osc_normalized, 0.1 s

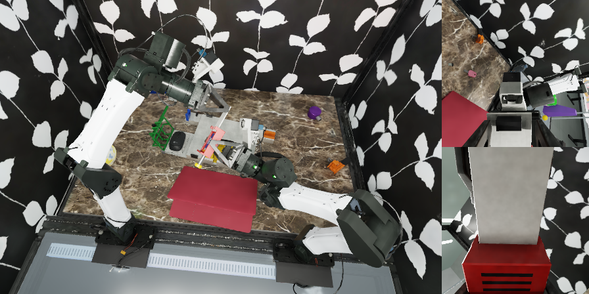R 176 19 375, 17 86 48, 58 31 -75, 50. L 250 1 431, -6 -91 -42, -60 -30 74, 40. Camera -175 -28 909, 54 4 -84, 9 -100 2

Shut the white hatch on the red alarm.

[0.000, 0.000, 0.000, 0.000, 0.000, 0.000, 0.82, 0.000, 0.000, 0.000, 0.000, 0.000, 0.000, 0.16]
